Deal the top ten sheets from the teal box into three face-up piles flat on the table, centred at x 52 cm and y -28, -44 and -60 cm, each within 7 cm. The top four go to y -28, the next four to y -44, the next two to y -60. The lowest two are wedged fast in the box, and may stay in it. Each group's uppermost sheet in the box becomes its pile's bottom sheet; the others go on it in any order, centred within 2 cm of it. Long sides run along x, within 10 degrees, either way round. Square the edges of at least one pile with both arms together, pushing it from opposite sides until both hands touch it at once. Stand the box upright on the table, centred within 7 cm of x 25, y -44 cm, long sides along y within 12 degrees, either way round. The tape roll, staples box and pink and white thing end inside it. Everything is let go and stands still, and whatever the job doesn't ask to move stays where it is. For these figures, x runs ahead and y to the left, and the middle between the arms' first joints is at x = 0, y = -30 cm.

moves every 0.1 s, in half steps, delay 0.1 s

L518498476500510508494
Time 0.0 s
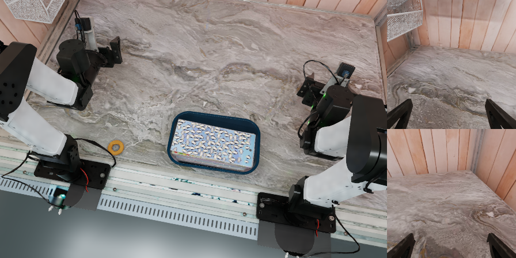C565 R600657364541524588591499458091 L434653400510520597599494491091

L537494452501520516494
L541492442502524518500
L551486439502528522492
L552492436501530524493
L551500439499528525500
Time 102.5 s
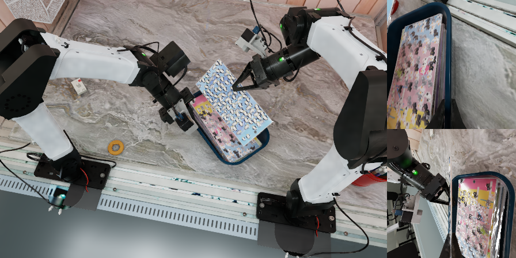C565 R528641346423563490555574538001 L506666331561571463424539448008

L493512518506490507494
L493512518506490507494
L493512518504490507494
R494506530499508504499 L493512518506490507494
R487510558498516509499 L493512518506490507494
R482516583499522513499 L493512518504490507494
R486510570500518510499 L493512518504490507494
R485506577502520512499 L493512518506490507494
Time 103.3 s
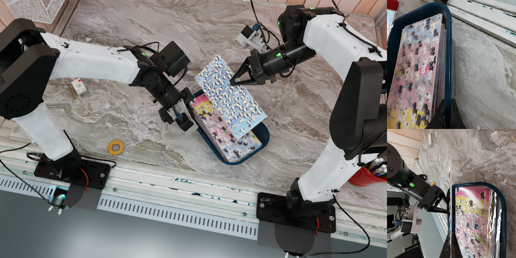C565 R526644354420560493555578530001 L506666331561571463424539448008

R482504583503524514499 L493512518506490507494
R479508596503528516499 L493512518504490507494
R483506577504522511499 L493512518504490507494
R482504581504522511499 L493512518506490507494
R477502588505522513499 L493512518506490507494
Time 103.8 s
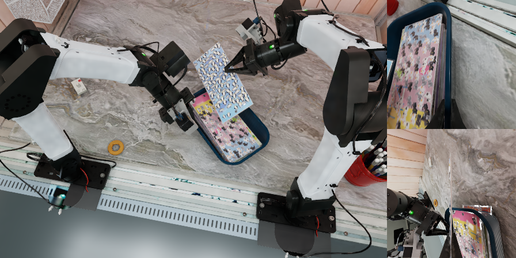C565 R524646366416554503554582519001 L506666331561571463424539448008

R474506601505526515499 L493512518504490507494
R478504580506520511499 L493512518504490507494
R480506580506520511499 L493512518506490507494
R475508585509522513499 L493512518506490507494
R471518598507524515499 L493512518504490507494
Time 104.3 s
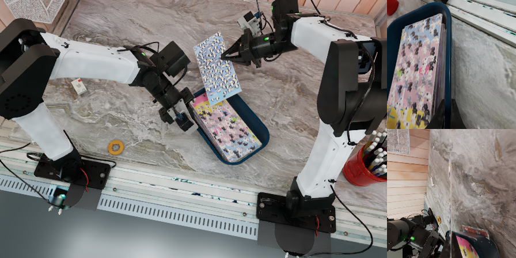C565 R522650381414549515551586508001 L506666331561571463424539448008

R475512577508518511499 L493512518504490507494
R475514577508518511499 L493512518506490507494
R475512585512520510499 L493512518506490507494
R473518597513524512499 L493512518504490507494
R477514578512520508499 L493512518504490507494
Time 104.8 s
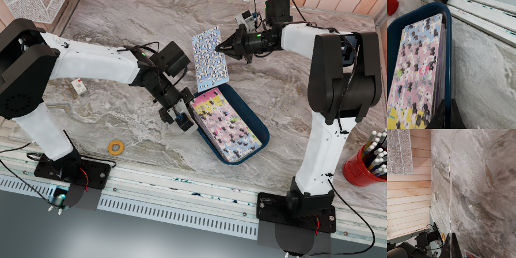C565 R519656392413544523545589500001 L506666331561571463424539448008

R478514582512522508499 L493512518506490507494
R478510590514526507499 L493512518506490507494
R476516603514528509499 L493512518504490507494
R480512582513524505499 L493512518504490507494
R482512581511524506499 L493512518504490507494
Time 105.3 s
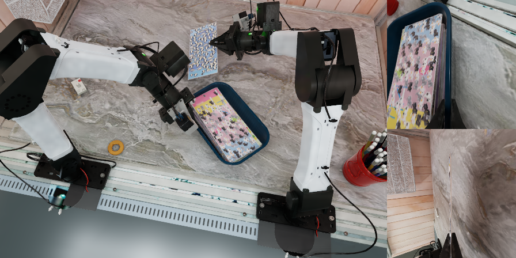C565 R516665406414539533539592491001 L506666331561571463424539448008

R481508588514526507499 L493512518506490507494
R476512603514530509499 L493512518506490507494
R482512579514524507499 L493512518504490507494
R486514552513518503499 L493512518504490507494
R492512532515512501499 L493512518506490507494
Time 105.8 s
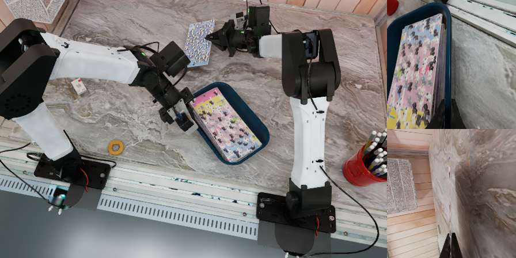C565 R513672417417536542533593485001 L506666331561571463424539448008

R493508526518510498499 L493512518506490507494
R492516522516508499499 L493512518504490507494
R493518518514508497499 L493512518504490507494
R493520516512508498499 L493512518506490507494
R494518511509506496499 L493512518506490507494
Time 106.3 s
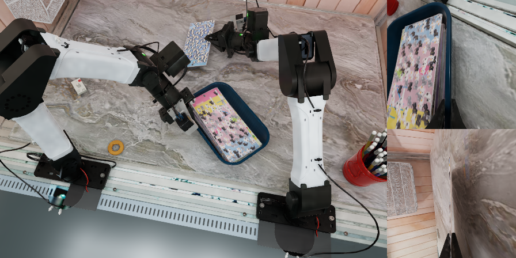C565 R513673419417533545532594489001 L506666331561571463424539448008

R494518511507506496499 L493512518504490507494
R494514509505506495514 L493512518504490507494
R492512510505506493508 L493512518506490507494
R491510508502506479510 L493512518506490507494
R492502510503506465500 L493512518506490507494
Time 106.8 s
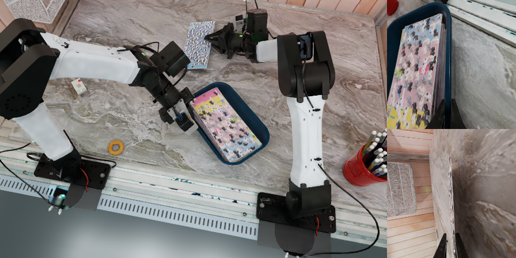C565 R513675419418535545533594487010 L506666331561571463424539448008

R502504508503504454506 L493512518504490507494
R515504503502504449500 L493512518504490507494
R529496500504502448500 L493512518506490507494
R538492498503502446500 L493512518506490507494
R544480497503504454508 L493512518504490507494
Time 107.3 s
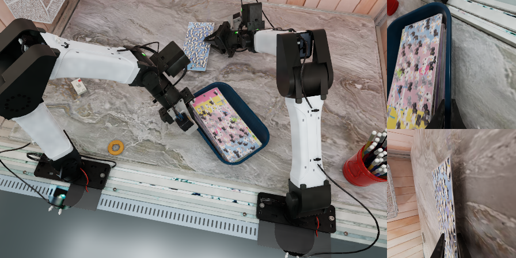C565 R515678419427555541553583484015 L506666331561571463424539448008

R546466495504504462508 L493512518504490507494
R542430495505504466515 L493512518504490507494
R535396499506502468511 L493512518506490507494
R532394479510492469510 L493512518504490507494
R531406451513482473505 L493512518504490507494
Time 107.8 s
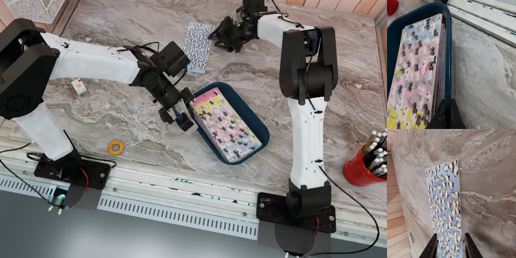C565 R519670417437568537567572482035 L506666331561571463424539448008

R530436426511476475500 L493512518506490507494
R530462416509472474505 L493512518504490507494
R527474411507470476505 L493512518504490507494
R523474416508468478500 L493512518506490507494
R521466414510466478505 L493512518506490507494
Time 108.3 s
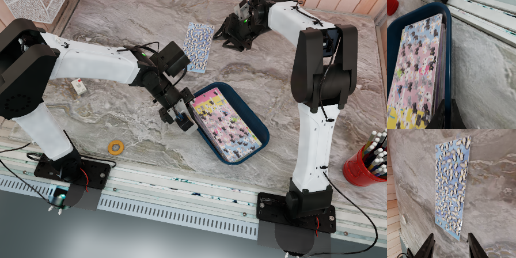C565 R523663401439575527576564494042 L506666331561571463424539448008

R521460414512464479505 L493512518504490507494
R521462412512466479500 L493512518504490507494
R522464410510464480505 L493512518504490507494
R522468410510464480505 L493512518506490507494
R523472414508466480500 L493512518506490507494
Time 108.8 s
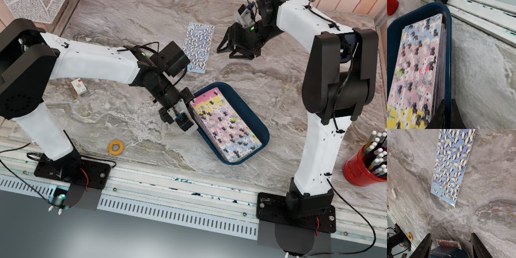C565 R526657386441579515581558511051 L506666331561571463424539448008

R524476407508464478505 L493512518504490507494
R525476405507464476505 L493512518504490507494
R524478407507464476500 L493512518506490507494
R523478405507464476505 L493512518506490507494
R525480403507462476500 L493512518504490507494
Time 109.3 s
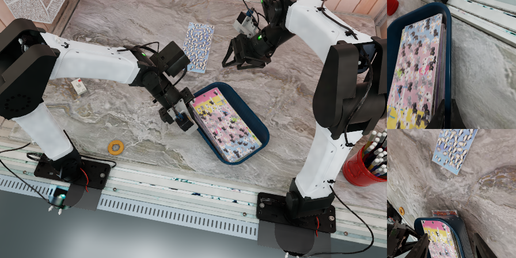C565 R530652370446584505582551526058 L506666331561571463424539448008

R523482403505462476500 L493512518504490507494
R521482402505462476505 L493512518506490507494
R522482399505460476505 L493512518504490507494
R525484401503462477500 L493512518504490507494
R514498407504466471512 L493512518506490507494
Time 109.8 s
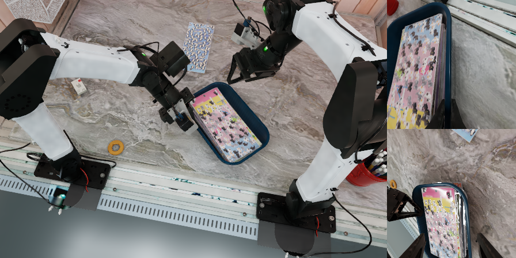C565 R532647353453588495579544543064 L506666331561571463424539448008

R505512417505474466512 L493512518506490507494
R499522427505478464506 L493512518504490507494
R507518456505486473500 L493512518504490507494
R510516471507494474515 L493512518506490507494
R510518478507498476515 L493512518506490507494
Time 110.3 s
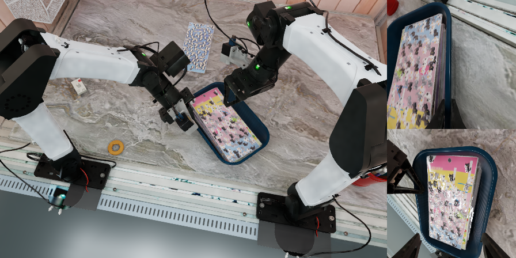C565 R530649341466594489577534554082 L506666331561571463424539448008

R507520476507498476508 L493512518504490507494
R502514479510498478500 L493512518504490507494
R503512487510500480500 L493512518506490507494
R504510489510500482500 L493512518506490507494
R504510491511500483500 L493512518504490507494
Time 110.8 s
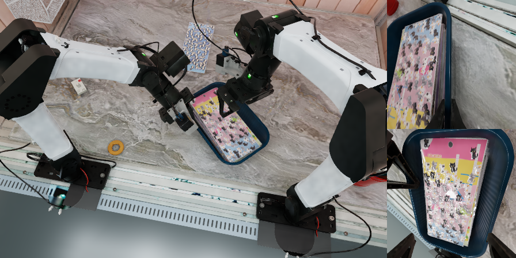C565 R529652336476596487579527555090 L506666331561571463424539448008

R506510489511498483500 L493512518504490507494
R507508493511498485500 L493512518504490507494
R509504496512500489500 L493512518506490507494
R510502500511500492500 L493512518506490507494
R511500502511500494500 L493512518506490507494
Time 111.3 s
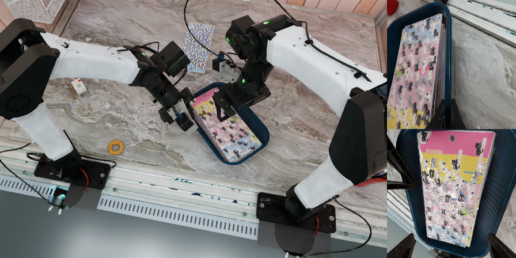C565 R528653335481597489580522555090 L506666331561571463424539448008

R509500502511498494500 L493512518504490507494
R509500502509498494500 L493512518504490507494
R508500500509498494500 L493512518504490507494
R508500500509498494500 L493512518504490507494
R509498502509498494500 L493512518506490507494
R509500502509498494500 L493512518504490507494
R509500502509498494500 L493512518504490507494
R509498502509498494500 L493512518506490507494
R509500502509498494500 L493512518506490507494
R509500502509498494500 L493512518504490507494
R509500502509498494500 L493512518504490507494
R509500502509498494500 L493512518506490507494
R509500502509498494500 L493512518506490507494
R506498501509498494500 L493512518504490507494
R504498499505498497500 L493512518504490507494
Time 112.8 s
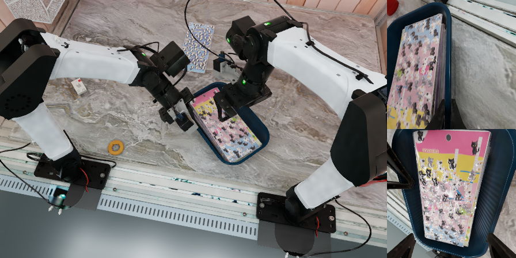C565 R530653335483598491580519556090 L506666331561571463424539448008

L493512518504490507494
L493512518504490507494
L493512518506490507494
R498526498499502496500 L493512518506490507494
R493542497496502493500 L493512518504490507494
R489552498494502491500 L493512518504490507494
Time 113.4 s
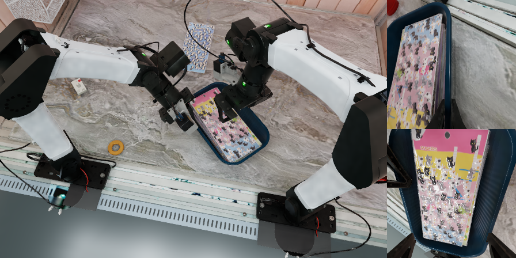C565 R530655334485598491581517557090 L506666331561571463424539448008

R488548502494502493500 L493512518504490507494
R493548506497502495500 L493512518506490507494
R497542505 L493512518506490507494
R499536504 L493512518504490507494
R497534505 L493512518504490507494
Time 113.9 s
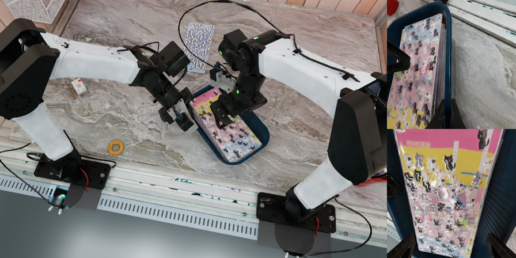C565 R529662334487599491581516556090 L506666331561571463424539448008

R497528505 L493512518506490507494
R496528503 L493512518506490507494
R496528503 L493512518504490507494
R498532498 L493512518504490507494
R498526498 L493512518506490507494
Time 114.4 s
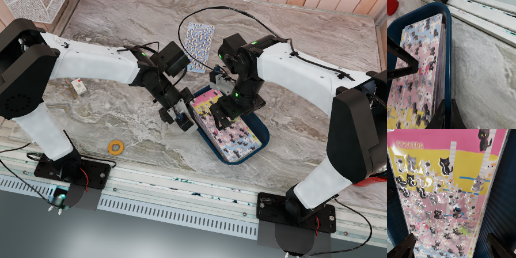C565 R529665334487599491581516556090 L506666331561571463424539448008

R498520498 L493512518506490507494
R498516500 L493512518504490507494
R498514500 L493512518504490507494
R500514498495500497500 L493512518504490507494
R500514498495500497500 L493512518506490507494
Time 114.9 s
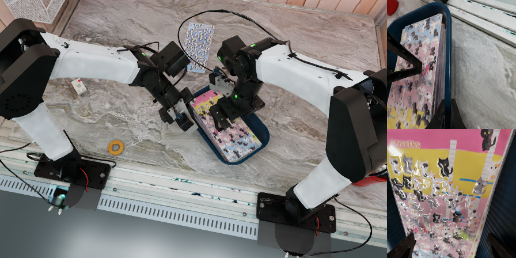C565 R528666334487599492581516556090 L506666331561571463424539448008

R500514498493500497500 L493512518504490507494
R500514498493500497500 L493512518504490507494
R500514498495500497500 L493512518504490507494
R498512500 L493512518506490507494
R498510500 L493512518506490507494
R500510500 L493512518504490507494
R500512498 L493512518504490507494
R500512498 L493512518504490507494
R500510498 L493512518504490507494
R500510498 L493512518506490507494
R500510498 L493512518506490507494
R500512498 L493512518504490507494
R500510498 L493512518504490507494
R500510498 L493512518504490507494
R500510498 L493512518504490507494
R500510500 L493512518506490507494
R500510500 L493512518506490507494
R500508500 L493512518504490507494
